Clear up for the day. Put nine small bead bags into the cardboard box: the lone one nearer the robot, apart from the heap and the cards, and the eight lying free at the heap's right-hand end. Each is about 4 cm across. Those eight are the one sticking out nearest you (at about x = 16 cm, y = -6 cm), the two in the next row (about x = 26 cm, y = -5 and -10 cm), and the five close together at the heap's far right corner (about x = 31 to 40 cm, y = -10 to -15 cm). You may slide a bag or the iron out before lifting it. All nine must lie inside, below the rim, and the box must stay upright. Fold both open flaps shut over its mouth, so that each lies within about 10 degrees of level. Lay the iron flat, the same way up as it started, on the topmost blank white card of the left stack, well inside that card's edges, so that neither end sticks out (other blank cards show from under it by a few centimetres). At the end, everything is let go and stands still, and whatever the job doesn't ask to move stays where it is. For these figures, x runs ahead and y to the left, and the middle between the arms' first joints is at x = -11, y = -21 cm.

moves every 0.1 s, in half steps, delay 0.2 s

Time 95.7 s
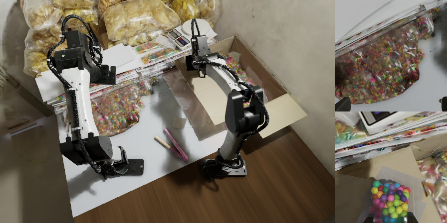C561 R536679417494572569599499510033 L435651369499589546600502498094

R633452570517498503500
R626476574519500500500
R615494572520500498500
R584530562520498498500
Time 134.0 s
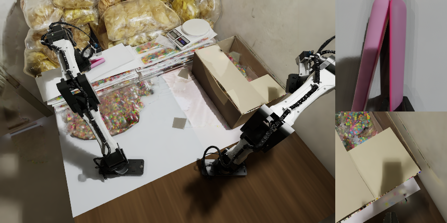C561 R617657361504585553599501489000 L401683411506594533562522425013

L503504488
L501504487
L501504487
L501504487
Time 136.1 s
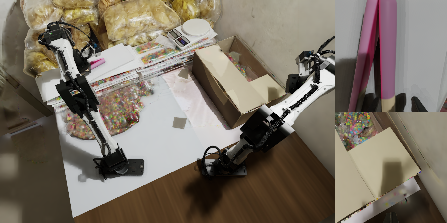C561 R617657361504585553599501489000 L401680407506595530563520425032

L545382406529504511515
L547390414530504512517
L541406431530504512510
L525432459525504509509
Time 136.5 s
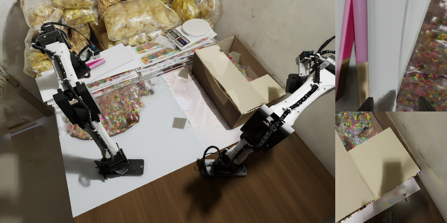C561 R617657361504585553599501489000 L408666389503594534563525427050

L515450476522504507500
L504462500518504504500
L501472510515506502500
L498472518515506502500
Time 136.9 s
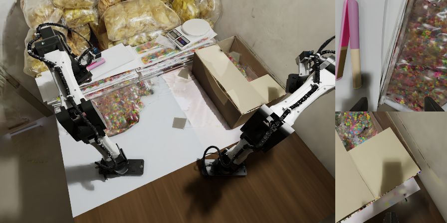C561 R617657361504585553599501489000 L412660380500592539563530428058

L498472518515506502500
L497472519517506503500
L497472519517506503500
L500472519515504502500
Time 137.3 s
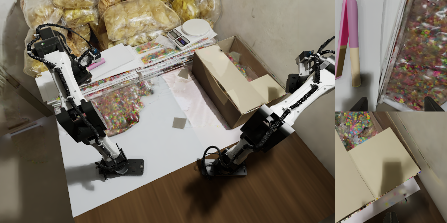C561 R617657361504585553599501489000 L412660380500592539562530428058

L501474517515504502500
L499474516514502504500
L499480513511502502500
L499486509508500503500
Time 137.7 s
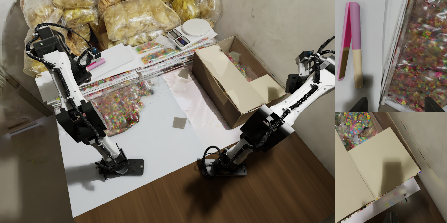C561 R617657361504585553599501489000 L412658381501591541561532428058

L499494506
hold
L500504500
L499506497
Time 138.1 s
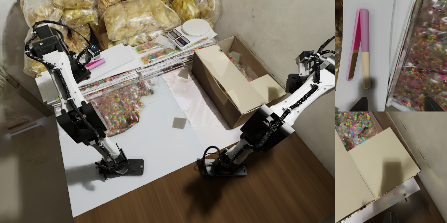C561 R617657361504585553599501489000 L412656383500589546560536429058

L499506497
L499506497
L501506498
L499506497
L499506497
L501506498
L501506498
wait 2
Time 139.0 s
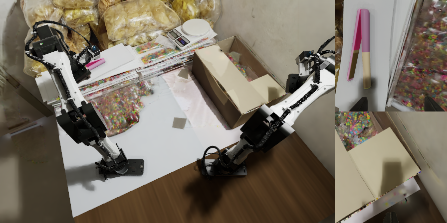C561 R617657361504585553599501489000 L412656383500589546560536429058

hold
hold
hold
hold
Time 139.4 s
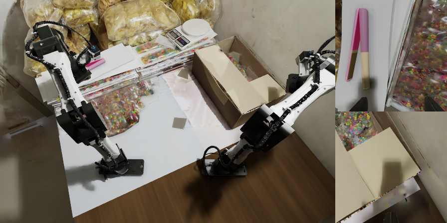C561 R617657361504585553599501489000 L412656382500589545561536429058

hold
hold
hold
hold
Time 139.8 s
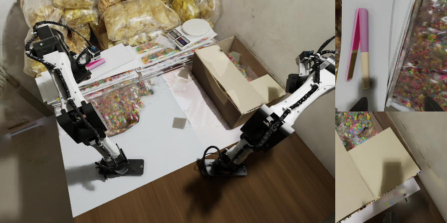C561 R617657361504585553599501489000 L412656382500589545561536429058

hold
hold
hold
hold
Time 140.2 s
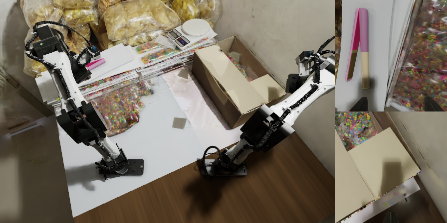C561 R617657361504585553599501489000 L412656382500589545561536429058

done
